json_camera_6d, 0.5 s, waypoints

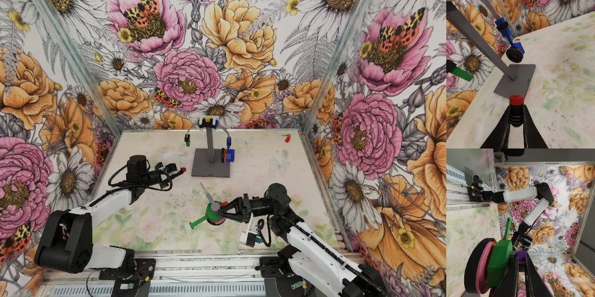R -2 210 649, -99 12 -9, -1 -65 -76, 11. L -192 101 863, 77 -15 63, 35 91 -21, 19. Camera 887, 0 -64 -77
{"right": {"position": [-0.002, 0.210, 0.649], "rotation": [0.146, 0.752, -0.643, -0.010, -0.649, -0.761], "gripper": 0.011}, "left": {"position": [-0.192, 0.101, 0.863], "rotation": [0.541, -0.375, -0.752, 0.347, 0.915, -0.207], "gripper": 0.019}}

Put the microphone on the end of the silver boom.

{"right": {"position": [-0.002, 0.210, 0.648], "rotation": [0.148, 0.754, -0.640, -0.009, -0.646, -0.763], "gripper": 0.000}, "left": {"position": [-0.150, 0.085, 0.783], "rotation": [0.268, 0.414, -0.870, 0.028, 0.899, 0.437], "gripper": 0.000}}
